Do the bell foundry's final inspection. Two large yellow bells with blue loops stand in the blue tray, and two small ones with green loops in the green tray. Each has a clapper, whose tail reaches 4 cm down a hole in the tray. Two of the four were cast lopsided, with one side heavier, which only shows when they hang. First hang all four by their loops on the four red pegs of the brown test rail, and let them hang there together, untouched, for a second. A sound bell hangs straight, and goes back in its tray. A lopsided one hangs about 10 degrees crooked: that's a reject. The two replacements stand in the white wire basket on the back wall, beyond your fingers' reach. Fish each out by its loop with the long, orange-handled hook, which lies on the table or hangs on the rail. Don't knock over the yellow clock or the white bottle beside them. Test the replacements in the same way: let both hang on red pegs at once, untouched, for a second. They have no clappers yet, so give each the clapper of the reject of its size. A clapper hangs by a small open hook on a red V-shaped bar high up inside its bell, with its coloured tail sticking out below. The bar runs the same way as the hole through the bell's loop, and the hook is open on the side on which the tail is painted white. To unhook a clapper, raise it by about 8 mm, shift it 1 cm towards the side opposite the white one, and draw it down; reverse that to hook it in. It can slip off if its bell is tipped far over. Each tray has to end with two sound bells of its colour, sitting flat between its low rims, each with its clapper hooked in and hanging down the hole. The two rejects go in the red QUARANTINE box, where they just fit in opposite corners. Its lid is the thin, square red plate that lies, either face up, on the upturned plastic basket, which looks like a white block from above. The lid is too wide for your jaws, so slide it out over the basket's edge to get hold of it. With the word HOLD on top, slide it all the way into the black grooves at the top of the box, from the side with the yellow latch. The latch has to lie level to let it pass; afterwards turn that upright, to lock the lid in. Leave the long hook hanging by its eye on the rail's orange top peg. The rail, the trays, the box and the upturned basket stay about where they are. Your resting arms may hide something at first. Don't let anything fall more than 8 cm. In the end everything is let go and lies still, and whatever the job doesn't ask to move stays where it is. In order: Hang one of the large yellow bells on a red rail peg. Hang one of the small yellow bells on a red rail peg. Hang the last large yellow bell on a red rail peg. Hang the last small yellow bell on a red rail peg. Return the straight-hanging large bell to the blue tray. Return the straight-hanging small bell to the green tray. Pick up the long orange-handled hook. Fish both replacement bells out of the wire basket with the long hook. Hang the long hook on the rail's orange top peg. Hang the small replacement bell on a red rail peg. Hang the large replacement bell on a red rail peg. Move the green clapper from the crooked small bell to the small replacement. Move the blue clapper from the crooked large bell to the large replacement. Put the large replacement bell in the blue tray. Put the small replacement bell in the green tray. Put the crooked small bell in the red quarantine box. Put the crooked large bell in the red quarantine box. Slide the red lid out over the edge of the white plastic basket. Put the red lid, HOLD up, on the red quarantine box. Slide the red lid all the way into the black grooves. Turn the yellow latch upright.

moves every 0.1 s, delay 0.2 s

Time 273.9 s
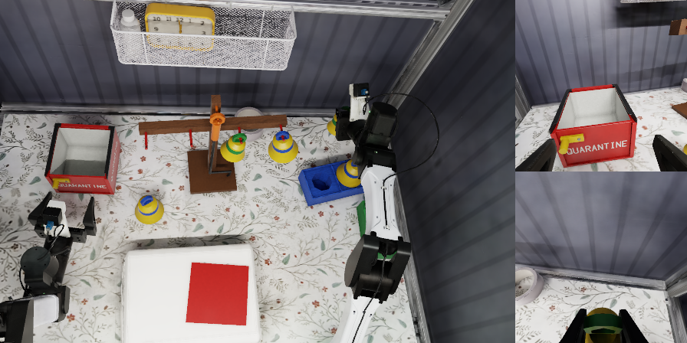C565 R591747415484551585598500518032 L422764350508499600600506492092

R527441470498505496490
R514465477501507496490
R506484486504510495490
R498502493506512495490
